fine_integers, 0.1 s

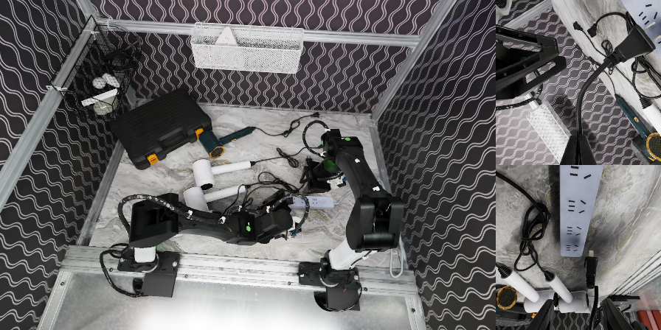R 262 -208 147, -8 39 -92, -99 -13 3, 43. L 223 -125 171, 89 -33 -31, -7 57 -82, 4. Camera -163 -30 988, 51 2 -86, 7 -100 1
26184,-20780,14663,-21378,18915,4777,4328,22339,-12484,17057,-6682,18849,-9356,368

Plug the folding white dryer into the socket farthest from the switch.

25326,-20560,14557,-21443,19141,5305,4207,22559,-12609,16450,-6745,18607,-9251,0
